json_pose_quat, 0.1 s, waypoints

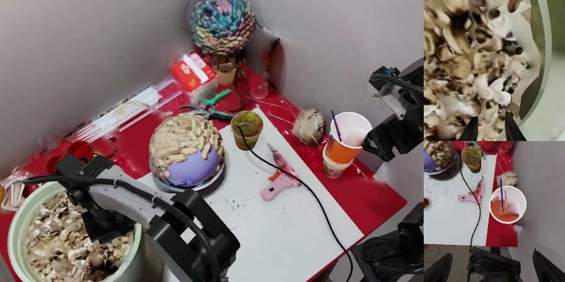R 162 -171 301, 47 15 -87, 30 -95 0, 91. L 234 363 95, -1 0 -100, 8 -100 0, 28. Camera -227 327 1138, 49 -19 -85, -36 -93 0
{"right": {"position": [0.162, -0.171, 0.301], "rotation": [0.037, -0.956, -0.148, -0.250], "gripper": 0.091}, "left": {"position": [0.234, 0.363, 0.095], "rotation": [0.001, 0.999, 0.042, -0.005], "gripper": 0.028}}

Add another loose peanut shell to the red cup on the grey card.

{"right": {"rotation": [0.033, -0.956, -0.146, -0.251], "gripper": 0.092}, "left": {"rotation": [0.002, 0.999, 0.033, -0.003], "gripper": 0.020}}
